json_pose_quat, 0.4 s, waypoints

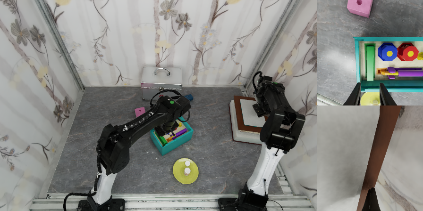R 418 -531 121, -1 -52 -85, 8 -85 52, 0. L 300 34 153, 20 12 -97, 50 -87 0, 29. Camera -127 59 881, 63 -1 -78, -1 -100 0
{"right": {"position": [0.418, -0.531, 0.121], "rotation": [0.270, 0.962, 0.035, -0.017], "gripper": 0.000}, "left": {"position": [0.300, 0.034, 0.153], "rotation": [0.031, -0.959, -0.256, -0.114], "gripper": 0.029}}

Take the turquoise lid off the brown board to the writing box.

{"right": {"position": [0.424, -0.528, 0.110], "rotation": [0.272, 0.961, 0.045, 0.003]}, "left": {"rotation": [0.034, -0.960, -0.254, -0.110]}}
